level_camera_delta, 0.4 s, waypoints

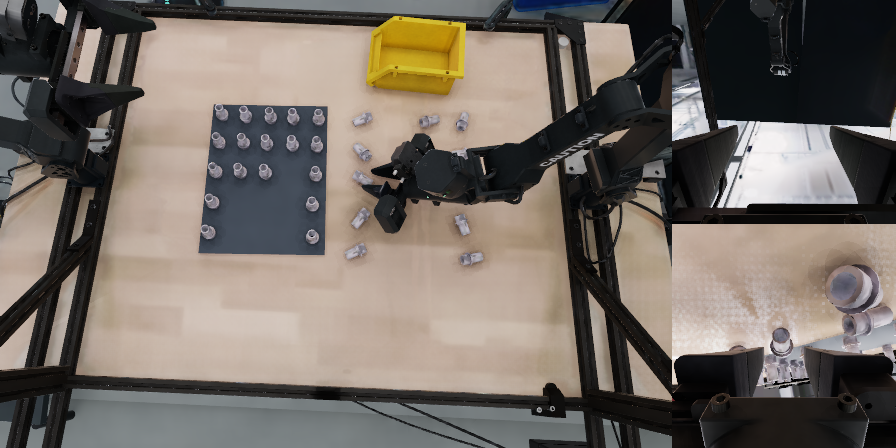R 76 741 296, -76 58 29, -46 -17 -87, 34. L -212 406 305, 100 4 -4, 4 -1 100, 80. Camera 768, 1 96 28, 100 -1 0

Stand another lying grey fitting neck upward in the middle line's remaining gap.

R500512500500499500470 L500500500
